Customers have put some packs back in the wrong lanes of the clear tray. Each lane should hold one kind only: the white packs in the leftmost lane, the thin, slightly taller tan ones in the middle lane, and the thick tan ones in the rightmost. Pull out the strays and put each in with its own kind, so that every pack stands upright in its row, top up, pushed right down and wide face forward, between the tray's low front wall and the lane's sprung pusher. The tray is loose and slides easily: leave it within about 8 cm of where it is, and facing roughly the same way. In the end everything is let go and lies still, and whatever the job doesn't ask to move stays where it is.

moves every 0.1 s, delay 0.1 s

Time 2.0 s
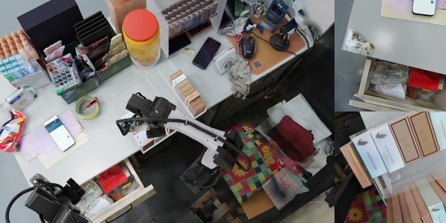C574 R493819322489599502478496597052 L421791263468588534571499570092

R489518484501478494500
R488518483500478494500
R489518483500478493500
R491522487500482495500
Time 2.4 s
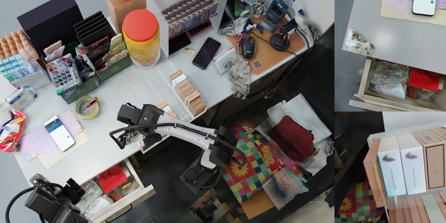C574 R489825317497600500457499590052 L421791263468588534571499570092

R493524491501487497500
R497522494501490497500
R498515495500493498500
R498513497500495499500
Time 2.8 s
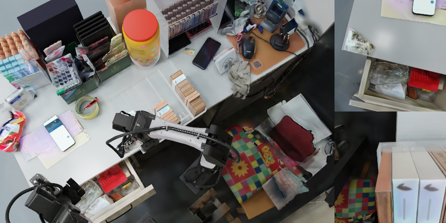C574 R488832314501600500446501584052 L421791263468588534571499570092

R498512498500496500500
R499512498
R499510498
R498509498
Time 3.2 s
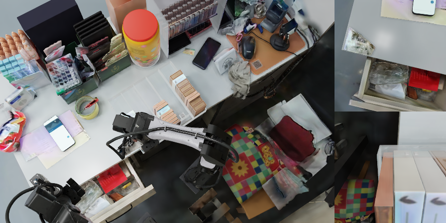C574 R488836314502600500444501583052 L421791263468588534571499570092

R498510498
R498506498
R498501498500499501500
R497500498
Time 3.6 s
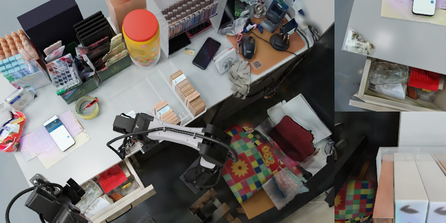C574 R488838314502600499444501583052 L421791263468588534571499570092

R497500498
R498500498
R498500498
R498500499
R498499499
R498499499
R497499499
R497499499
R498499499
R498499499
R498499499
R497499499
R497499499
R498500499
R498499499
R498499499
R498499498
R498499498
R498499499
R498499499
R498499499
R498500499
R498499499
hold
R499499499500499500460
R499499499500499500460
R499499499500499500471
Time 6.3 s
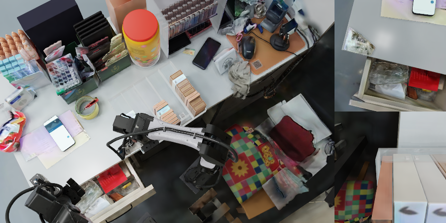C574 R487838314501600500444501583021 L421791263468588534571499570092

R499499499500499500487
R498499499500499500488
R498499499500499501488
R499499499500499501488
R499492501501499501490
R498484504
R496475506502499501490
